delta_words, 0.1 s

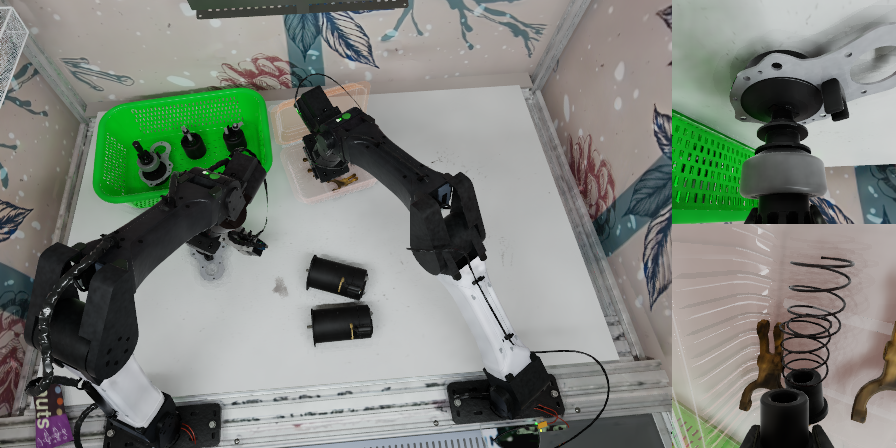R -49 796 551, -22 91 35, 40 42 -82, 27. L -282 747 367, -56 79 23, -30 6 -95, 26. Camera 847, -1 89 45, 100 1 0

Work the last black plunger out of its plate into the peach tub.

R right 0 close 27 L left 2 down 8 near 12 tipnear 4 close 26
